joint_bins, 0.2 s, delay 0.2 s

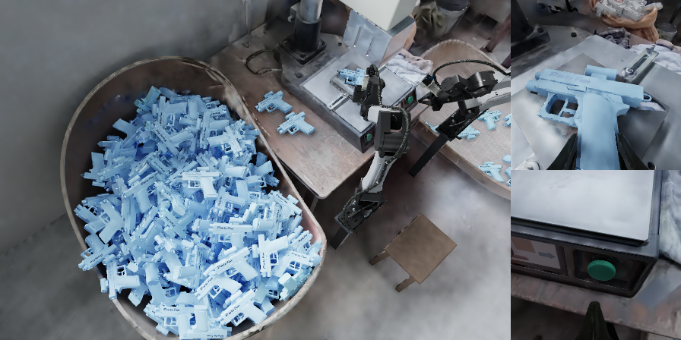R joints 50 31 18 -42 22 28, 164 -225 78, 63 17 -75, 26 -97 0, 0. L joints -45 103 56 19 -1 -1, 357 -37 136, 63 -62 -46, -70 -72 1, 39. Camera -111 961 1319, 35 -30 -89, -65 -76 0

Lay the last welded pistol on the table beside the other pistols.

128 128 128 128 128 128 0 128 128 128 128 126 128 0
